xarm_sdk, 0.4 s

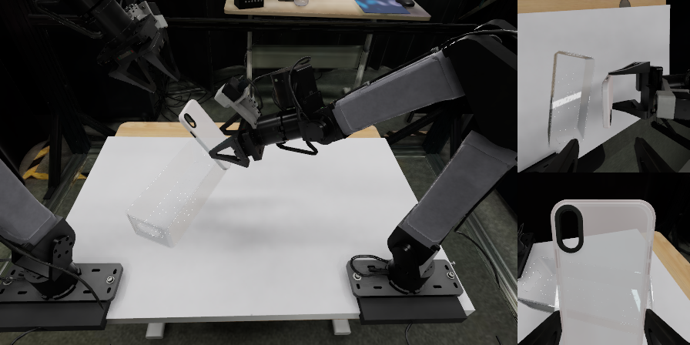R 234 35 154, 16 90 -40, 98 -19 -2, 74. L 249 131 283, 8 -51 -86, -19 -85 49, 54. Camera -263 -19 556, 71 -4 -70, -3 -100 3
right.set_servo_cartesian([234.3, 34.9, 154.5, -176.5, -66.7, 75.8])
right.set_gripper_position(682)
left.set_servo_cartesian([249.0, 131.4, 283.2, 150.1, -9.3, -7.1])
left.set_gripper_position(501)

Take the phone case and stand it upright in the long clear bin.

right.set_servo_cartesian([241.2, 39.6, 169.2, -184.1, -69.7, 82.1])
right.set_gripper_position(306)
left.set_servo_cartesian([246.7, 124.7, 283.0, 148.2, -7.8, -7.2])
left.set_gripper_position(503)
